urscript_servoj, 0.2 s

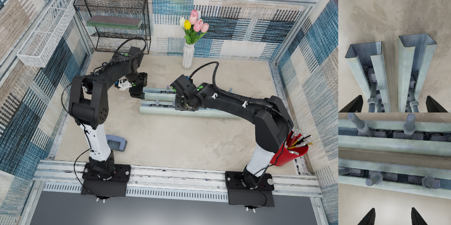R joints 50 102 76 -39 15 43, 304 -7 119, 45 15 -88, 9 -99 -13, 41. L joints -13 105 83 -55 11 -102, 375 184 109, 16 -23 -96, 99 -3 17, 73. Camera -191 41 877, 51 1 -86, 6 -100 2
servoj([0.8747, 1.7715, 1.3295, -0.6803, 0.2623, 0.7523]) # right
rq_move(140) # right
servoj([-0.2312, 1.8295, 1.4453, -0.9550, 0.1860, -1.7742]) # left
rq_move(51) # left

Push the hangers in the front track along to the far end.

servoj([0.9898, 1.8423, 1.3884, -0.4229, 0.3562, 0.4407]) # right
rq_move(142) # right
servoj([-0.2265, 1.8664, 1.4277, -1.0296, 0.2266, -1.7923]) # left
rq_move(49) # left
